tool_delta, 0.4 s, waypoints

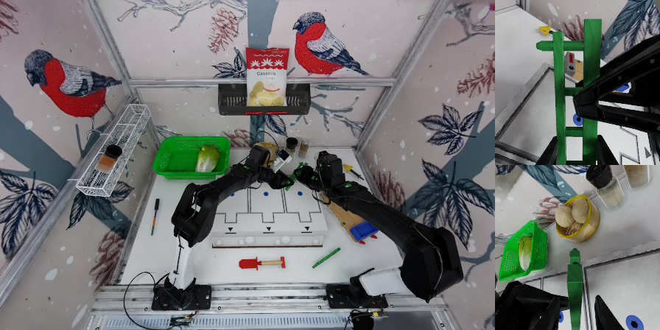R 211 668 515, -39 57 73, 77 63 -8, 34. L 170 697 502, 89 45 6, 28 -43 -86, 33. Camera 878, 0 76 65, 100 0 0

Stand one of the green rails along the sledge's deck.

R501498500500501501466 L500501500499501499467
